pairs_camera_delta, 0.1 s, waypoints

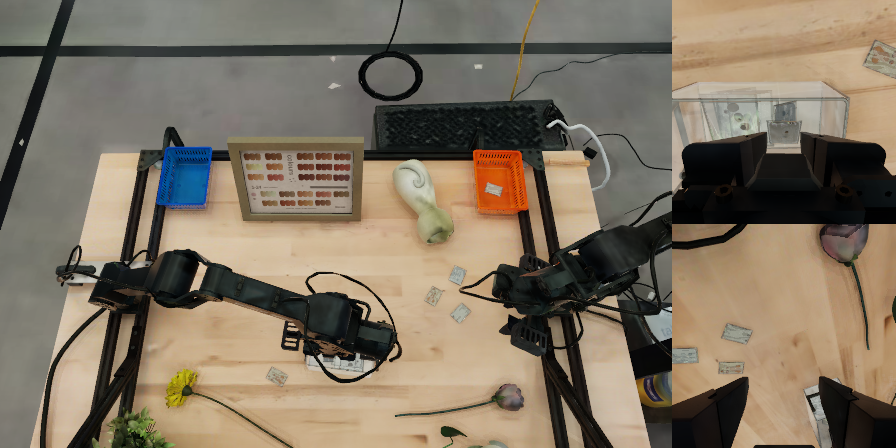R 313 171 884, -30 51 80, -31 74 -59, 49. L -11 249 974, -1 41 91, -99 -12 4, 27. Camera 1047, -1 -40 -91

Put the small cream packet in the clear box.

R: position x=+0 y=+1 z=+0 rotation rx=+0.0 ry=+0.0 rz=-0.2 grip=-1 | L: position x=+1 y=+1 z=+3 rotation rx=-0.1 ry=+0.1 rz=-0.2 grip=-26
